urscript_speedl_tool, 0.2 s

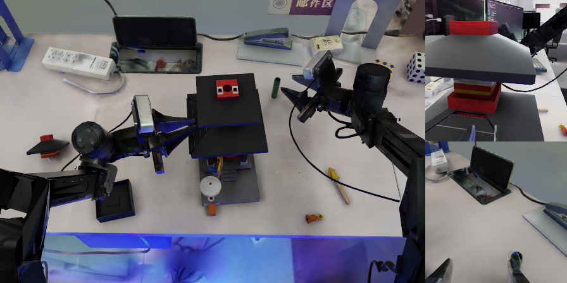R 168 724 548, -76 28 58, 61 2 79, 41. L -55 665 405, 96 -12 24, 24 1 -97, 18. Camera 862, -1 88 48, 100 1 0

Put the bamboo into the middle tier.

speedl(in_tool([-0.099, 0.079, 0.023, 0.00, 0.01, -0.01]), a=5) # right
rq_move(135) # right
speedl(in_tool([0.000, 0.000, 0.000, 0.00, 0.00, 0.00]), a=5) # left
rq_move(205) # left
